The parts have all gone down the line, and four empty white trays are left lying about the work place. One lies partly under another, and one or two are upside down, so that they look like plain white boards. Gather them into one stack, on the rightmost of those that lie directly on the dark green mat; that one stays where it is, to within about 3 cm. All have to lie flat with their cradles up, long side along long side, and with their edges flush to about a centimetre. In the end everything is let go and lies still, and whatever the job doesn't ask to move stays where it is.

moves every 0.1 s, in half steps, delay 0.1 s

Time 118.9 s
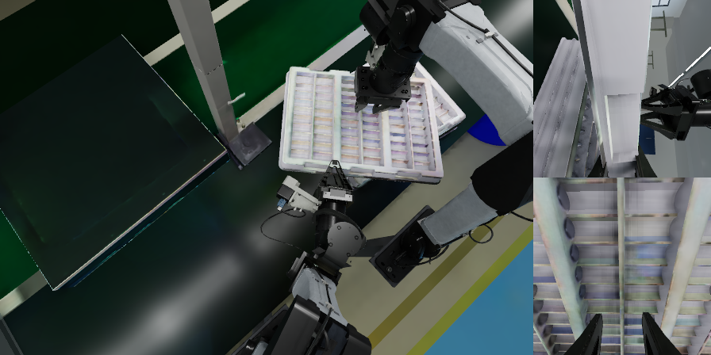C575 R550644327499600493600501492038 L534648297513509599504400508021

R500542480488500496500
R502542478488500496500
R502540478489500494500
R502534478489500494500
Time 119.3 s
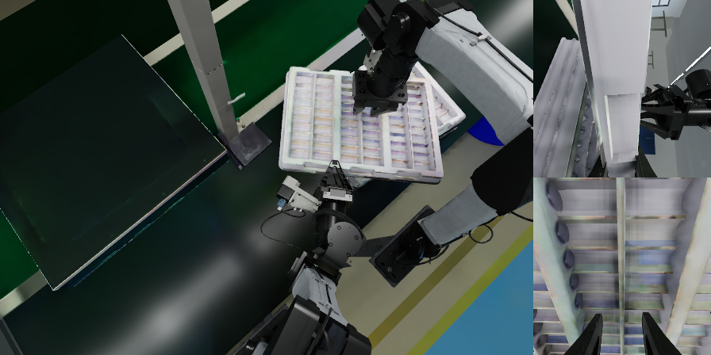C575 R550647327498600492600501492038 L534648297513509599504400508021

R500528480489500494500
R500524480491500495500
R500524480491500495500
R500522480489500494500
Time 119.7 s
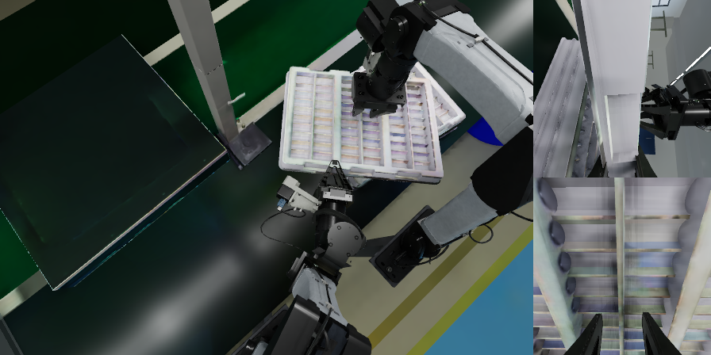C575 R550648326499600492600501492038 L534648297513509599504400508021

R500520480491500495500
R500518484491500495500
R500514487492500497500
R499508494
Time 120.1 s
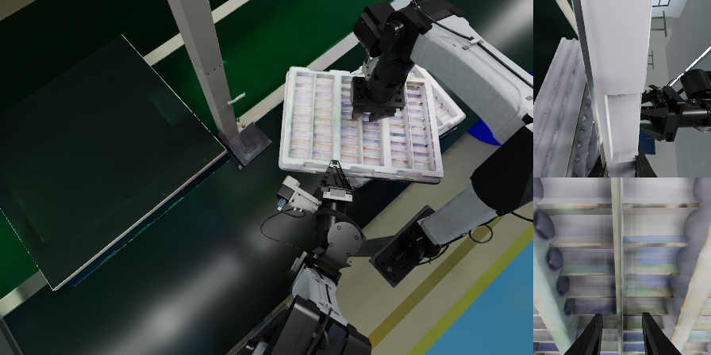C575 R550650325500599490600500492038 L534648297513509599504400508021

R501508496
R500506497
R500504497
hold
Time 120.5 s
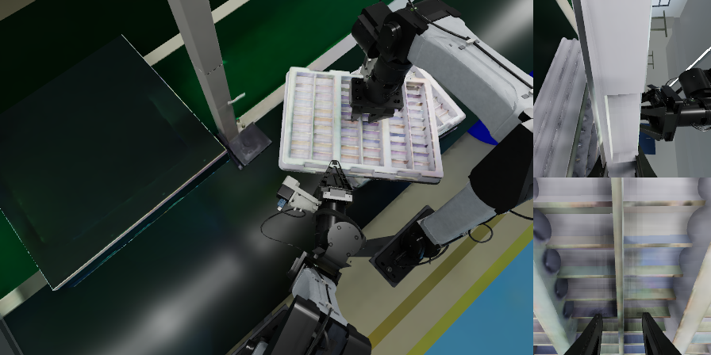C575 R550651324500599489600499492038 L534648296513509599504400508021

hold
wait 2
R500500500500500500462
R500500500500500500462
R500500500500500500488
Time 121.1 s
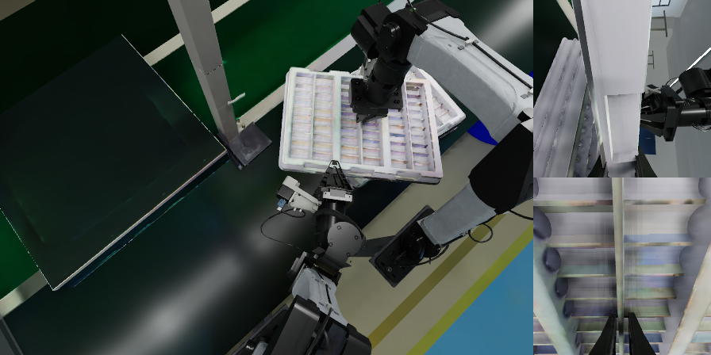C575 R549651324500599488600499492008 L534649296513509599504400508021

hold
hold
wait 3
L499502502501500498525
L499504502501498498525
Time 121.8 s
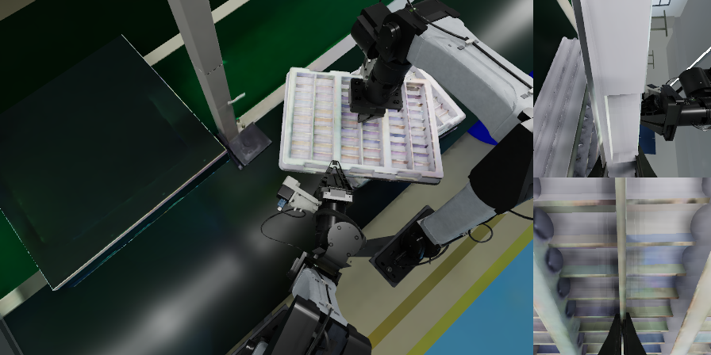C575 R549651324500599488600499491004 L534649296514509599504400508024

L502504501501500498537
R503498502 L502516501496500502520
R502496501 L500518503495500503509
L502518501
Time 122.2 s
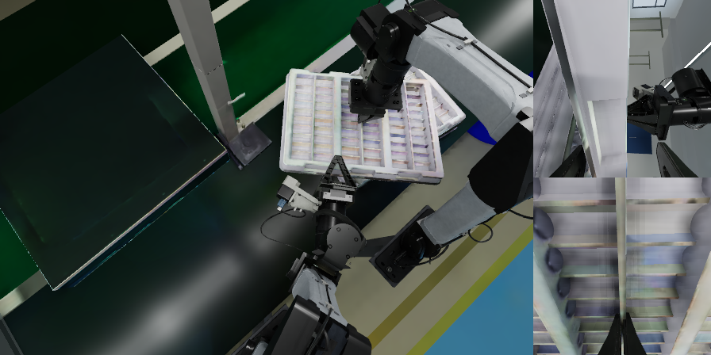C575 R549651324500599488600499492004 L534647296513506599502400506064

L502518501
L502518501
L496514476
L493512451
L492506433
L491488434
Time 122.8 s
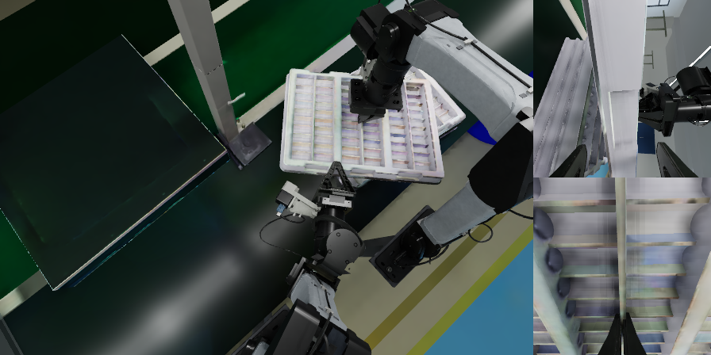C575 R549651324500599488600499492004 L533649292514509599504400508064

L489476443497500500500
L488472450492500501500
R516496515504486501497 L491456457491502498500
R531494529507472501497 L494450462492504494500
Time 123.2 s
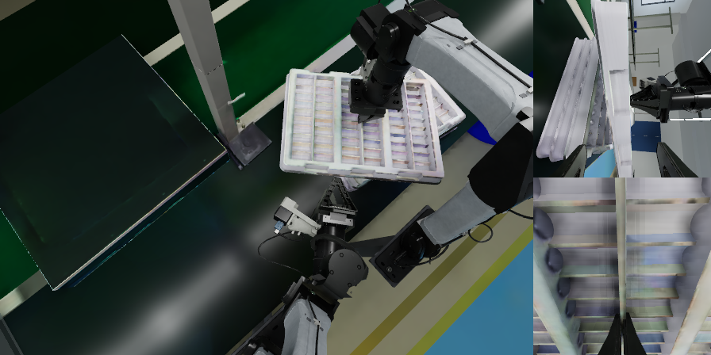C575 R549651324500599488600499493004 L532646283514514598508401513064

R543494539509460502497 L496448463492504494500
R551492548510454500497 L502442468492506494500
R551494552512450501497 L507430472495506491500
R548496555512448501497 L509422476496508489500
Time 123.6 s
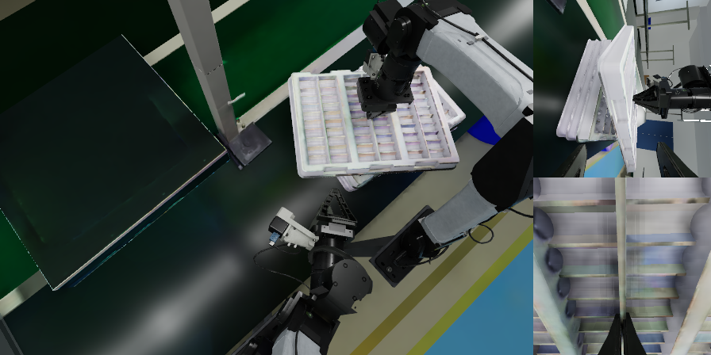C575 R555651327502599490599499510004 L530642276515525596512404524064

R545504553510450500497 L510440485500506487500
R539508551510454500497 L512456494504506488500
R532506543509460502497 L514478498502506491500
R521502534506472502497 L514486498501506493500
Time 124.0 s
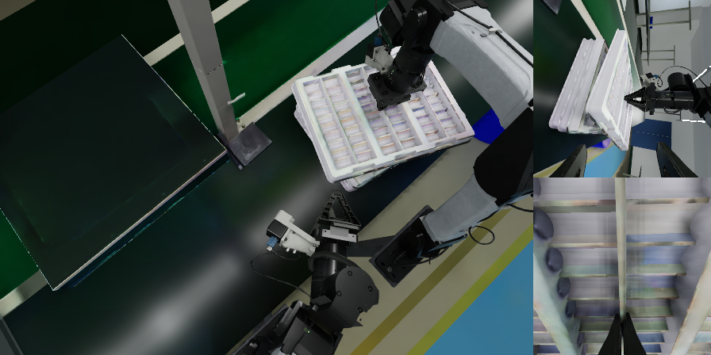C575 R562652332503600494595499532004 L529636274516526595510404525064

R517502531506478502497 L513482500502504494500
R515502532506482502497 L513482500502504494500
R518502532506484502497 L510484500502504494500
R518502532506484502497 L506490499
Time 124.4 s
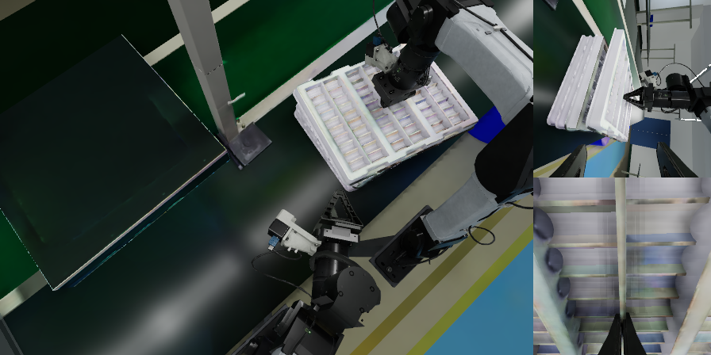C575 R565652334503600496590499543004 L530635274518526595508403525064

R515502532507484501497 L504496498
R515502532507486501497
R515502530506488502497
R512500527506494502497
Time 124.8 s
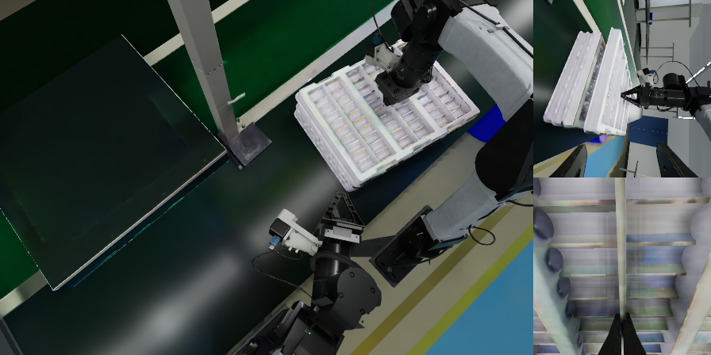C575 R567653336503600497586499550004 L531634274519525595507403524064

R507498523506496502497
R504498521
R502498520
R504498518
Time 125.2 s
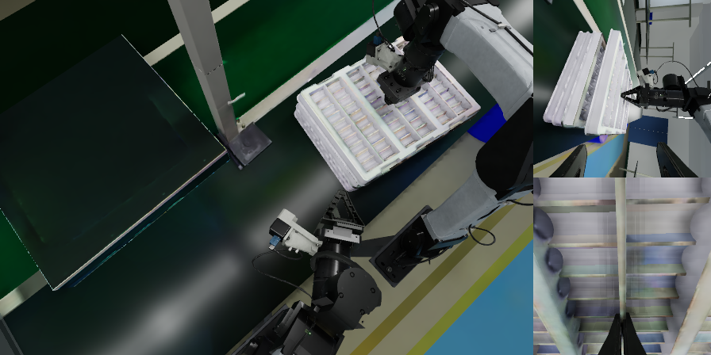C575 R567653337503600498585499553004 L531634274519525595507403524064

R503498515
R503498510
R501500506
hold
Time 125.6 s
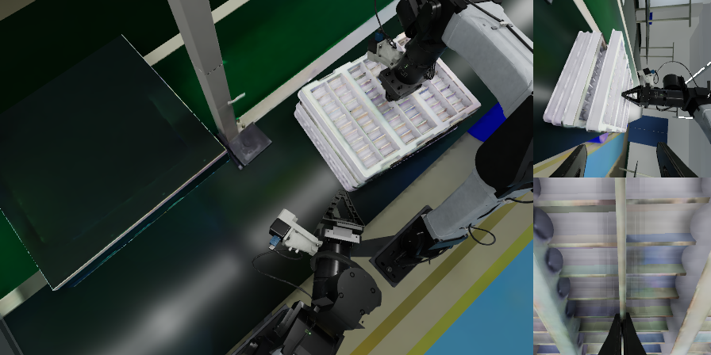C575 R568653339503600500585498553004 L531634274519525595507403524064

hold
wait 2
R500512500
R500522500
R502526494
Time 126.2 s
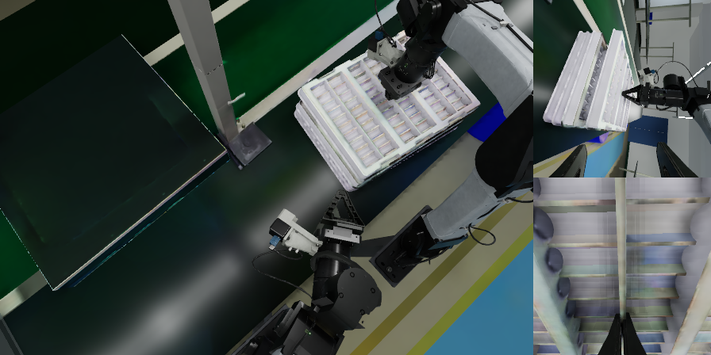C575 R568653340502600502585497552004 L531634274519525595507403524064

R504532482491500498497
R503536480490500497497
R503536480491500498497
R503534480491500498497
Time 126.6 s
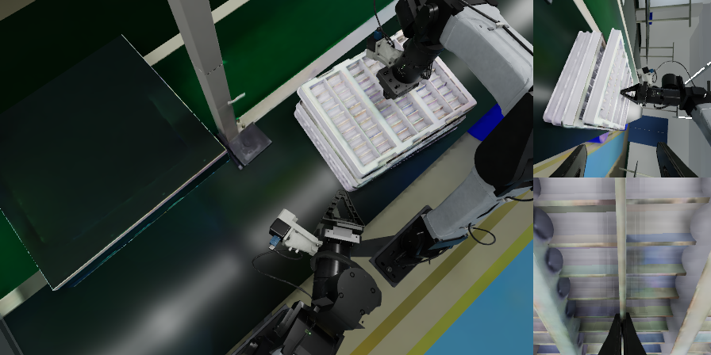C575 R568655342502600503585497552004 L531634274519525595507403524064

R502534478491500498497
R503530480493500499497
R502530478491500498497
R502524478491500498497
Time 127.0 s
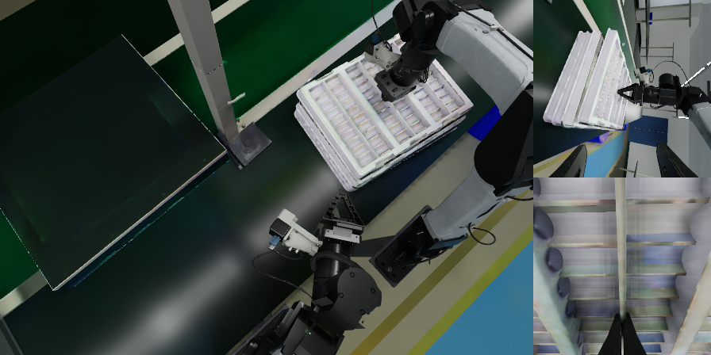C575 R568658342502600503585497552004 L531634274519525595507403524064

R503520480491500498497
R503518480493500499497
R502518478493500499497
R503518480491500498497
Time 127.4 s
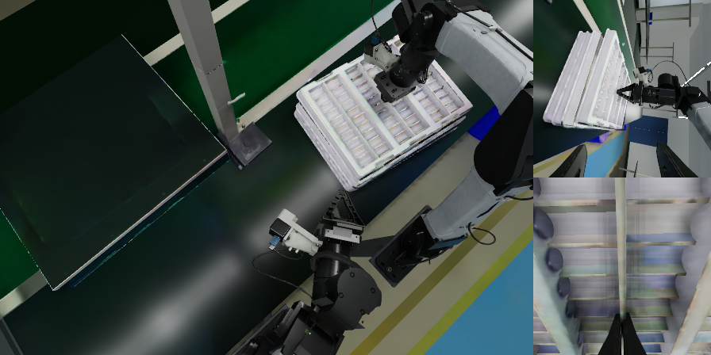C575 R568659341502600503585497552004 L531634274519525595507403524064

R503516480491500498497
R502510484
R500508487
R501504493
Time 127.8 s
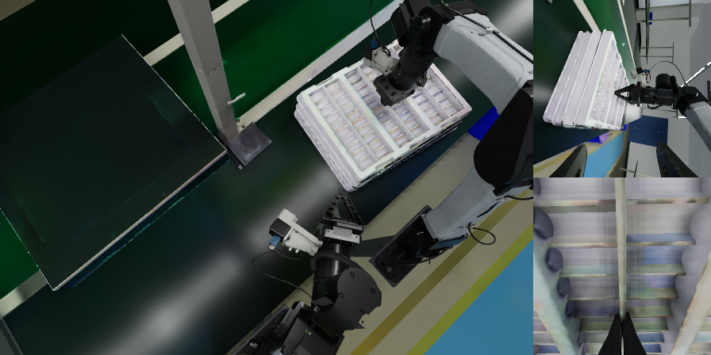C575 R568660340502600501585498552004 L531634274519525595507403524064

R499502494
hold
hold
R501500498500500500535
R501500498500500500535
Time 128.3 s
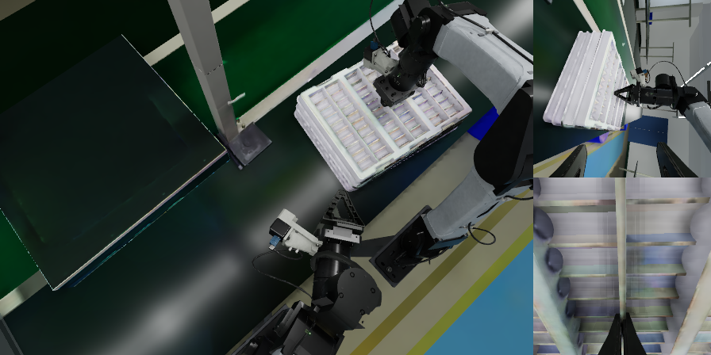C575 R568661340502600500585498552010 L531634274519525595507403524064

R501500498500500500521
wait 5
R499490502
R498480503
R498468509
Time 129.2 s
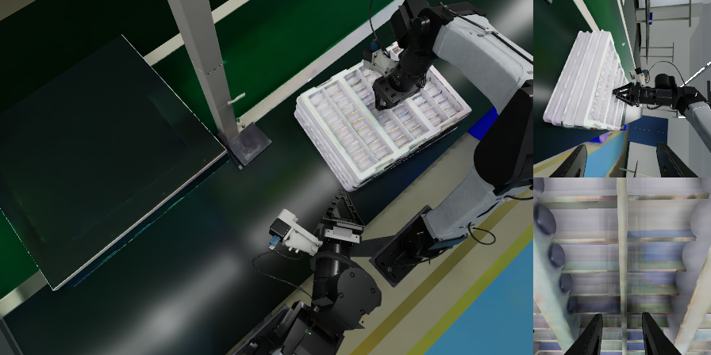C575 R568661339503600499585498552038 L531634274519525595507403524064

R496454518
R496430525509500502500
R497416523509500502500
R499396524512502501500
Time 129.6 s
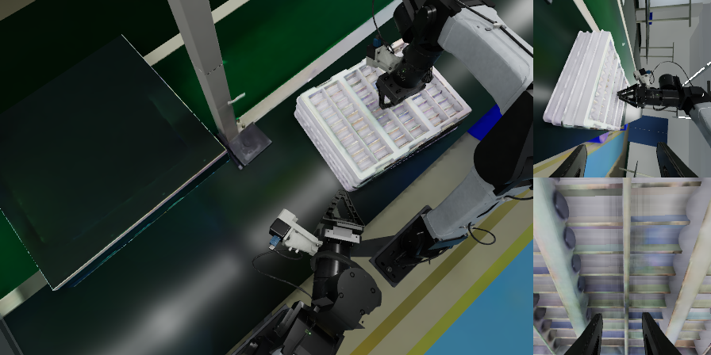C575 R569654337503600496585499553038 L531634274519525595507403524064

R500384523513504503500
R511398521520516503500
R521418519529530505500
R532426505531540506500
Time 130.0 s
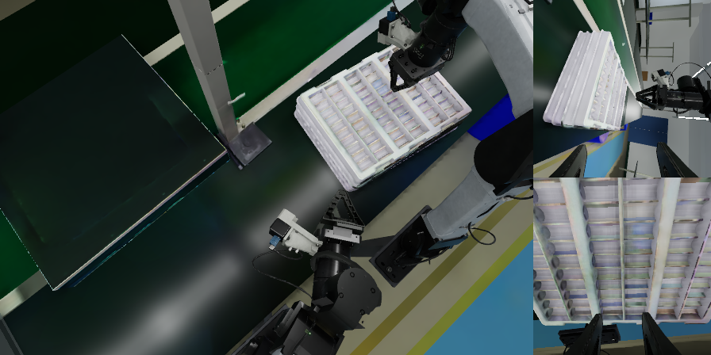C575 R569639339502600500587498550038 L531634274519525595507403524064

R537414496536544506500
R537412491538546507500
R539422490536548506500
R541432489533548506500
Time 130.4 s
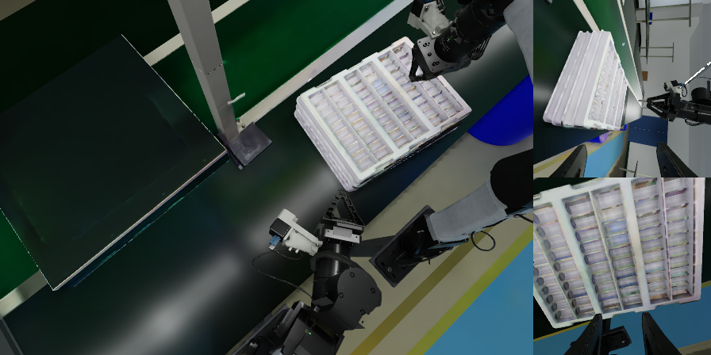C575 R575628338501599515595494531038 L531634274519525595507403524064

R543434488533548506500
R544434486533548506500
R545432485535548504500
R544432483535548504500
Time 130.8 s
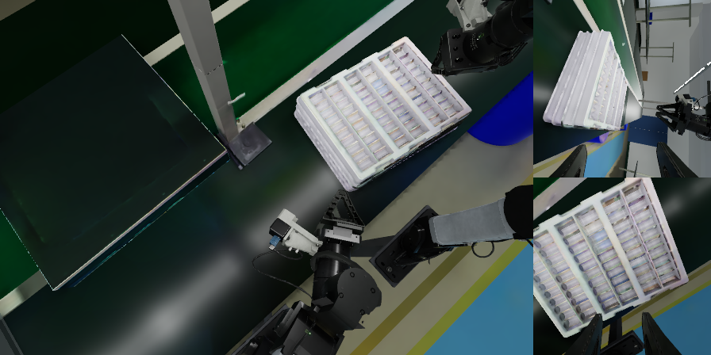C575 R582619336503595530600494508038 L531634274519525595507403524064

R545434482535548504500
R533452487525536504500
R521470493516524502500
R512486501509514502500
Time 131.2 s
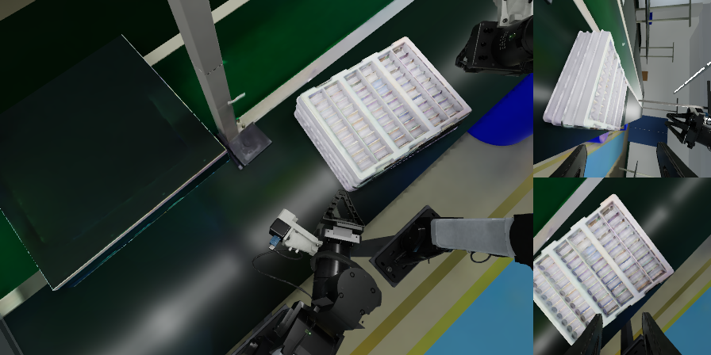C575 R587611333508591542599497488038 L531634274519525595507403524064

R509490505507510501500
R508488503508508499500
R506488505508506499500
R506488499506504499500
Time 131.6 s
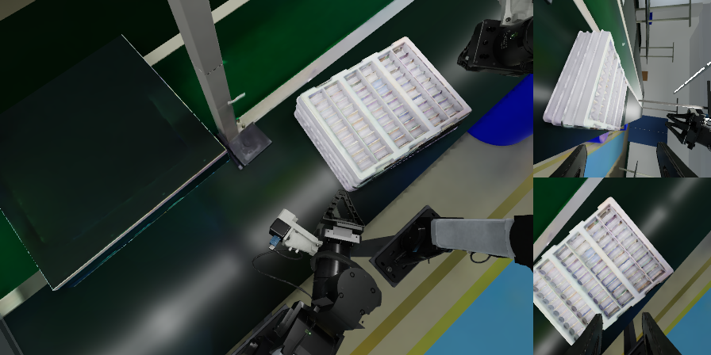C575 R588611334509590543599498485038 L531634274519525595507403524064

R504490498
R503492500
R502494501
R500496503
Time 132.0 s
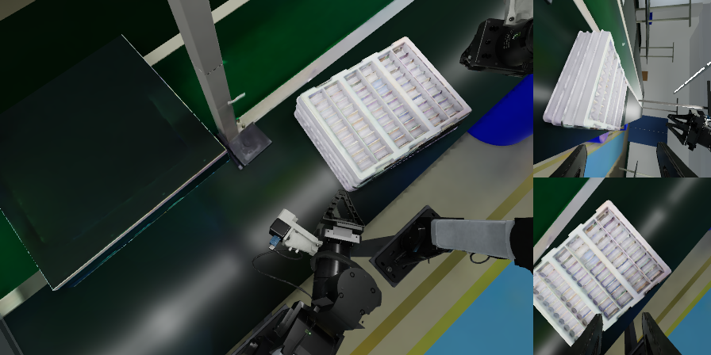C575 R588610333510589544599498483038 L531634274519525595507403524064

hold
hold
R499496502
hold
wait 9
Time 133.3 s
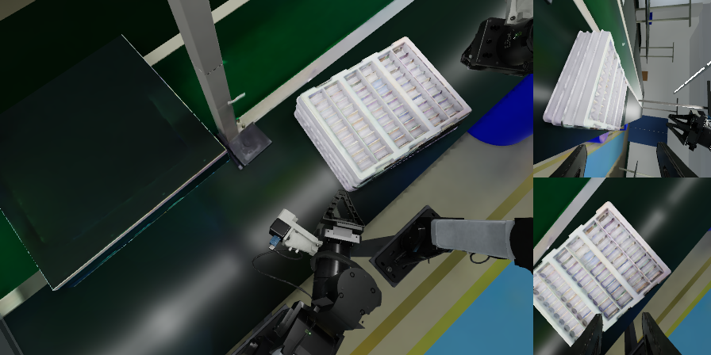C575 R588609334510589544599498483038 L531634274519525595507403524064

hold
hold
hold
hold
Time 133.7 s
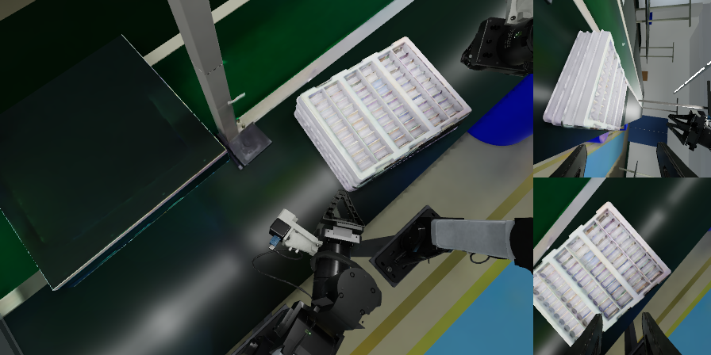C575 R588609334510589544599498483038 L531634274519525595507403524064

hold
hold
hold
hold
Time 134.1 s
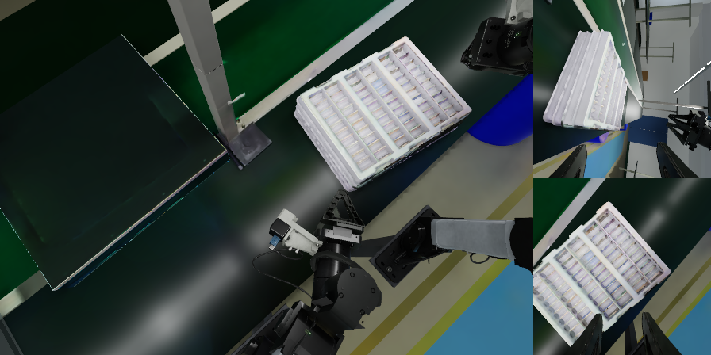C575 R588609334510589544599498483038 L531634274519525595507403524064

done
